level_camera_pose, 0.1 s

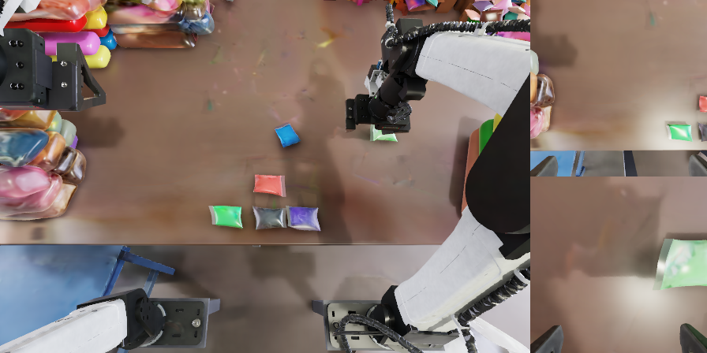R 237 479 348, 2 99 16, 100 0 -7, 84. L -259 234 222, 0 90 44, 100 0 -1, 93. Camera 549, 0 91 42, 100 0 0
R559620337502599516600500493084 L435558306500590544600500499093

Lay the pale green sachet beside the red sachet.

R566619339499600506600501496084 L435558305500590544600500499094
